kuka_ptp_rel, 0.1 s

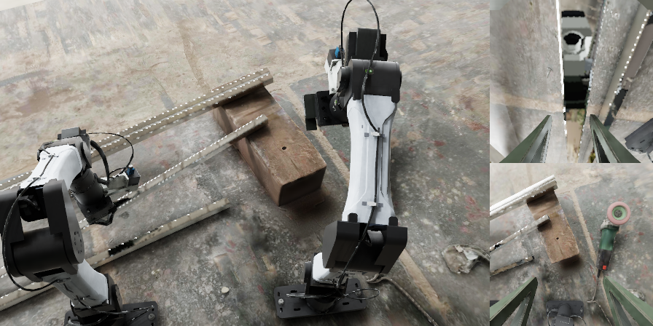R joints -13 76 99 -84 -7 -11, 272 -271 317, 49 1 -87, 0 -100 -1, 92. L joints 7 87 55 -58 3 70, 246 254 65, 1 -4 -100, -89 -46 1, 55. Camera -280 -25 963, 58 -7 -81, -12 -99 0

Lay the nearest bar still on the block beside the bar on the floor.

L: PTP_REL {A1 -0.05, A2 0.00, A3 -0.02, A4 0.06, A5 0.00, A6 -0.03}
L: GRIP(15.6)
